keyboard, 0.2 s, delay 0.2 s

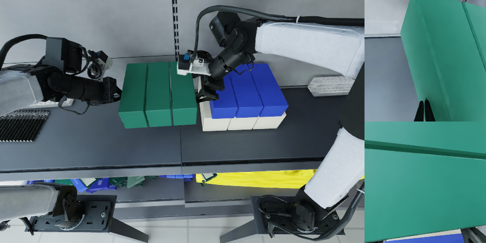R 41 401 431, -56 82 15, -5 -22 97, 91. L -196 410 406, 48 71 52, 87 -44 -22, 0. Camera 571, -1 80 59, 100 1 0

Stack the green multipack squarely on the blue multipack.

R> d20 r11 w2 l1 L> d22 r11 w4 k1
